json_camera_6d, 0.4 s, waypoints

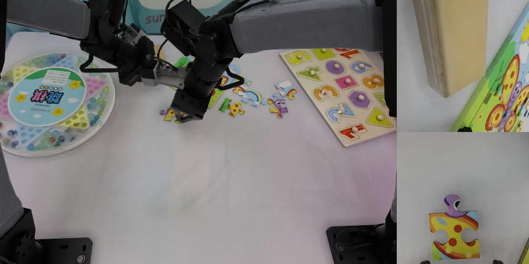R -31 -52 617, -33 42 85, 26 -82 51, 49. L -89 -138 676, 63 23 74, 73 -48 -48, 0. Camera 533, 3 -51 -86
{"right": {"position": [-0.031, -0.052, 0.617], "rotation": [-0.909, -0.386, -0.158, 0.259, -0.820, 0.510], "gripper": 0.049}, "left": {"position": [-0.089, -0.138, 0.676], "rotation": [-0.242, -0.847, 0.473, 0.734, -0.479, -0.482], "gripper": 0.000}}

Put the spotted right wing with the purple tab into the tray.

{"right": {"position": [-0.037, -0.051, 0.612], "rotation": [-0.900, -0.364, -0.240, 0.206, -0.841, 0.501], "gripper": 0.050}, "left": {"position": [-0.091, -0.135, 0.678], "rotation": [-0.261, -0.837, 0.481, 0.740, -0.493, -0.457], "gripper": 0.000}}
